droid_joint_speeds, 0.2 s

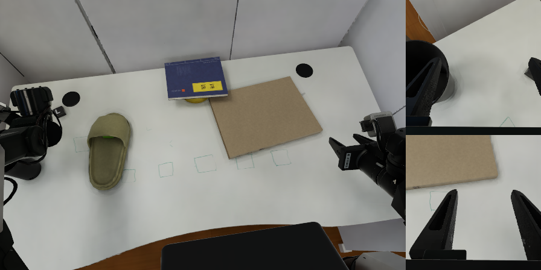R joints -5 72 -22 -17 4 -2, 287 -344 187, 76 0 -65, 0 -100 0, 59. L joints 1 121 -70 -5 44 -42, 460 454 137, 43 70 -57, 85 -52 -1, 96. Camera 109 23 770, 38 -6 -92, -15 -99 0

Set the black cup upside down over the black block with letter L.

[0.00, 0.00, 0.00, 0.00, 0.00, 0.00, 0.39, -0.04, -0.42, 0.53, 0.05, 0.11, -0.19, 0.00]
